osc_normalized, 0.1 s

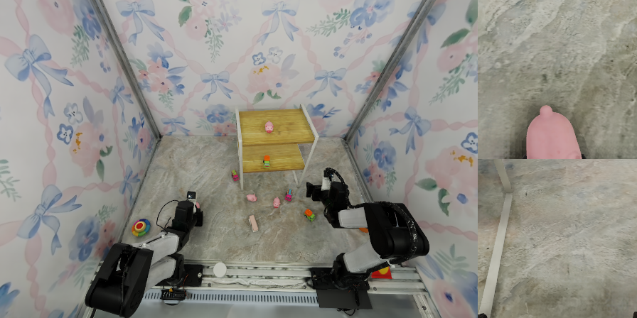R 377 -298 62, 89 4 -45, 3 -100 -3, 93. L 260 271 16, 75 -4 -66, -5 -100 0, 27. Camera -127 61 869, 63 2 -78, 2 -100 -1

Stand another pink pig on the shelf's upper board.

[0.000, 0.000, 0.000, 0.000, 0.000, 0.000, -1.00, -0.007, 0.002, 0.030, 0.002, 0.009, -0.001, 0.49]
